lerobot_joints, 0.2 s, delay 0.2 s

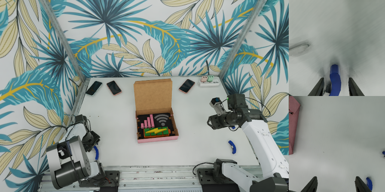R joints -6 58 54 -62 -8 -18, 232 -304 171, 40 11 -91, 25 -97 0, 56. L joints 22 76 34 -47 1 -31, 170 372 19, 1 0 -100, 80 -59 0, 37. Camera -128 65 859, 62 0 -78, -2 -100 -2
{"right_j1.pos": -5.6, "right_j2.pos": 57.8, "right_j3.pos": 54.4, "right_j4.pos": -61.8, "right_j5.pos": -8.2, "right_j6.pos": -18.3, "right_grip.pos": 60, "left_j1.pos": 22.0, "left_j2.pos": 76.2, "left_j3.pos": 34.1, "left_j4.pos": -46.7, "left_j5.pos": 0.6, "left_j6.pos": -31.5, "left_grip.pos": 40}

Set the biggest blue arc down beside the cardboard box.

{"right_j1.pos": -5.6, "right_j2.pos": 57.8, "right_j3.pos": 54.4, "right_j4.pos": -61.8, "right_j5.pos": -8.2, "right_j6.pos": -18.3, "right_grip.pos": 60, "left_j1.pos": 21.8, "left_j2.pos": 77.3, "left_j3.pos": 34.2, "left_j4.pos": -46.3, "left_j5.pos": 0.5, "left_j6.pos": -31.8, "left_grip.pos": 41}
